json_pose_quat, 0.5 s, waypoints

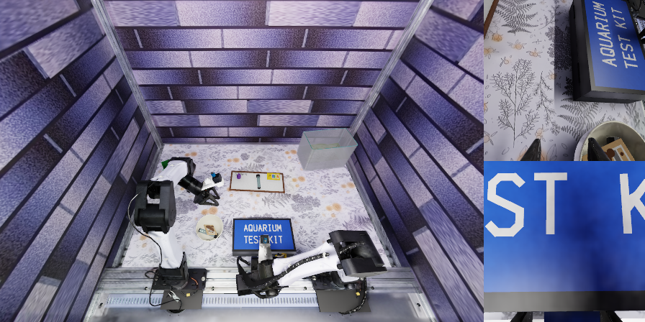R 56 -18 36, 54 0 -84, -1 -100 0, 52. L 275 176 125, -21 -74 -64, -96 2 29, 39. Camera -143 68 886, 65 0 -76, 0 -100 0
{"right": {"position": [0.056, -0.018, 0.036], "rotation": [0.001, 0.960, -0.004, 0.279], "gripper": 0.052}, "left": {"position": [0.275, 0.176, 0.125], "rotation": [0.380, 0.674, -0.604, 0.187], "gripper": 0.039}}

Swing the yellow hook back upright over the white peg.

{"right": {"position": [0.038, -0.040, 0.084], "rotation": [-0.011, 0.961, -0.002, 0.276]}, "left": {"position": [0.275, 0.177, 0.125], "rotation": [0.380, 0.674, -0.605, 0.187], "gripper": 0.040}}
